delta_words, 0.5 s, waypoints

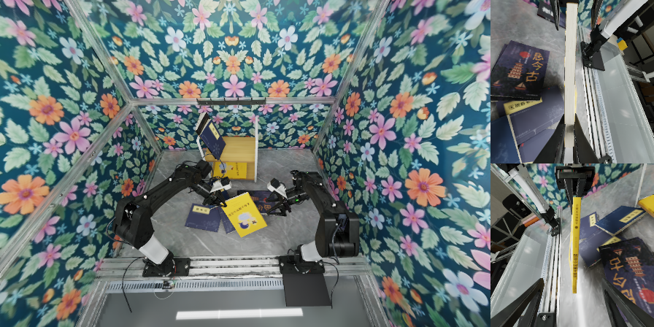R 106 687 320, -88 45 -16, 5 43 90, 81. L -97 698 334, 74 58 -33, -5 -44 -90, 11. Camera 891, 0 77 64, 100 0 0

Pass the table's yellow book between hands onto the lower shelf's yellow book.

R left 38 down 22 near 3 tipright 2 close 10 L close 11
